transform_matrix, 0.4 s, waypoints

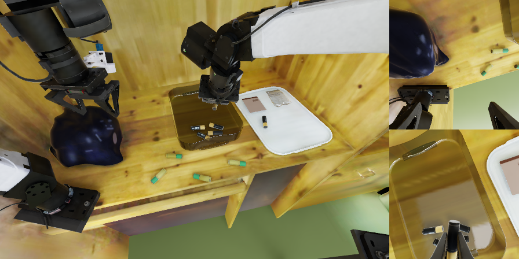R 325 21 113, 48 12 -87, 4 -99 -12, 14. L 159 280 201, -1 0 -100, -1 -100 0, 85. Camera -77 -5 439, 64 17 -75, 17 -98 -7
right matrix: 0.876 0.038 0.481 0.325 -0.022 -0.993 0.119 0.021 0.482 -0.115 -0.869 0.113; gripper: 0.014
left matrix: 1.000 -0.006 -0.007 0.159 -0.006 -1.000 -0.002 0.280 -0.006 0.002 -1.000 0.201; gripper: 0.085

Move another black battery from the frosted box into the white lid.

right matrix: 0.855 0.047 0.516 0.299 0.021 -0.998 0.057 -0.134 0.518 -0.038 -0.855 0.124; gripper: 0.000
left matrix: 1.000 -0.006 -0.006 0.159 -0.006 -1.000 -0.001 0.280 -0.006 0.001 -1.000 0.201
